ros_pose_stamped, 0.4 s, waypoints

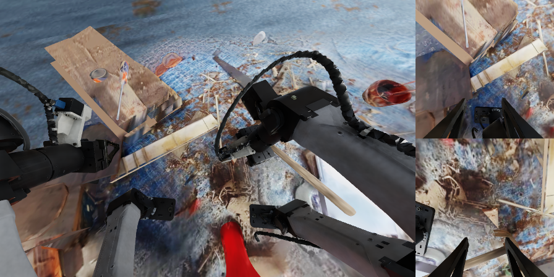R 188 -96 109, -7 19 -98, 91 40 1, 61. L 151 286 215, 50 3 -86, 5 -100 -1, 59. Camera 56 1 554, 37 5 -93, 6 -100 -3
right_pose: {position: {x: 0.1877, y: -0.0955, z: 0.1094}, orientation: {x: -0.542, y: -0.834, z: -0.061, w: 0.081}}
right_gripper: {position: 0.0607}
left_pose: {position: {x: 0.1508, y: 0.2860, z: 0.2150}, orientation: {x: -0.965, y: -0.022, z: -0.262, w: 0.009}}
left_gripper: {position: 0.0587}

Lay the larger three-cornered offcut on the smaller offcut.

right_pose: {position: {x: 0.1948, y: -0.0772, z: 0.0967}, orientation: {x: -0.517, y: -0.853, z: -0.044, w: 0.059}}
right_gripper: {position: 0.0603}
left_pose: {position: {x: 0.1508, y: 0.2857, z: 0.2150}, orientation: {x: -0.965, y: -0.021, z: -0.262, w: 0.009}}
left_gripper: {position: 0.0599}
